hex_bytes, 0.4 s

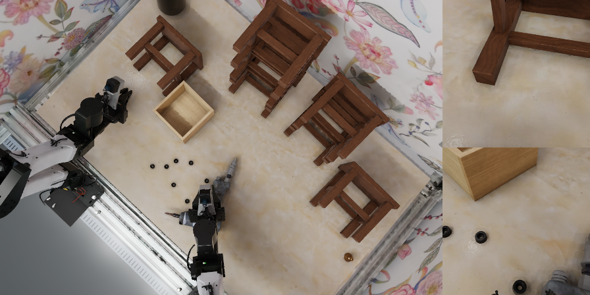R -41 1078 7, -4 50 87, 100 -1 5, 33. L -295 1093 312, 44 51 74, 87 -2 -50, 14. Camera 1146, 0 99 13, 100 0 0

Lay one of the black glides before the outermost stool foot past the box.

80458F91E96877C71CA5984A6818FE84B85F7C7E93
